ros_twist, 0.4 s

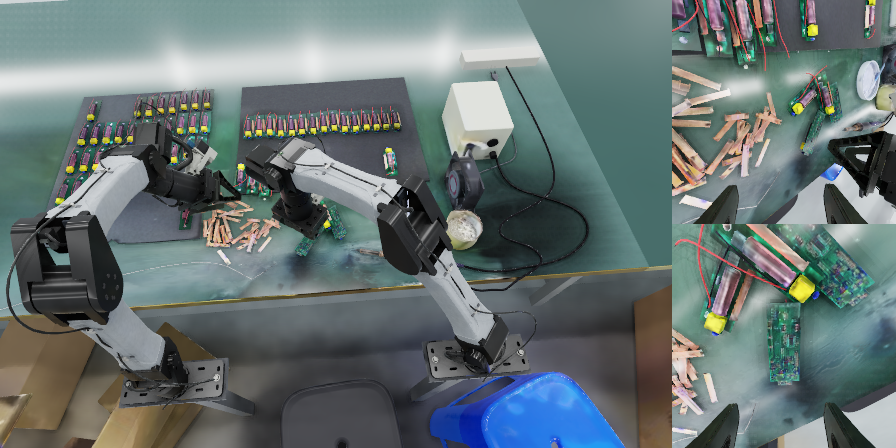R 293 32 84, -1 -2 -100, -60 -80 2, 57. L 353 192 136, 15 -64 -76, -11 -77 63, 58. Camera -134 -18 870, 48 -3 -87, -8 -100 -1

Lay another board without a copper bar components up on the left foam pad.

right_twist: {linear: {x: 0.000, y: 0.000, z: 0.000}, angular: {x: 0.00, y: 0.00, z: 0.00}}
right_gripper: {position: 0.058}
left_twist: {linear: {x: 0.002, y: 0.000, z: 0.003}, angular: {x: -0.01, y: -0.01, z: 0.00}}
left_gripper: {position: 0.058}
